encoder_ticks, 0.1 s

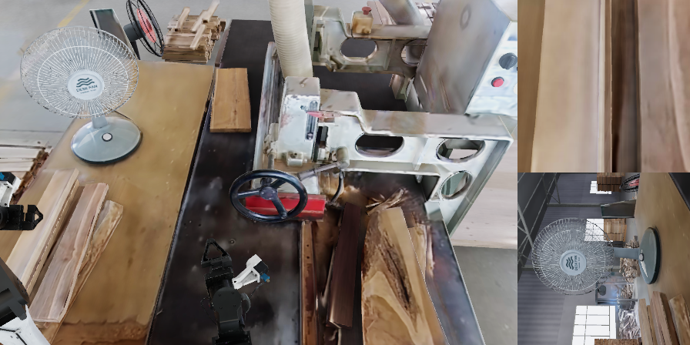R joints 14 58 10 48 -7 89, 317 -79 216, 93 36 1, 1 0 -100, 94. L joints 43 115 105 -50 23 33, 412 468 188, 60 3 -80, 5 -100 0, 94. Camera -157 -225 1019, 68 5 -73, 7 -100 0
2206,2706,2164,2594,1967,3066,94,2535,3360,3247,1476,2311,2426,94

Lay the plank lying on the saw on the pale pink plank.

2206,2706,2164,2594,1967,3066,95,2534,3363,3245,1477,2309,2426,94
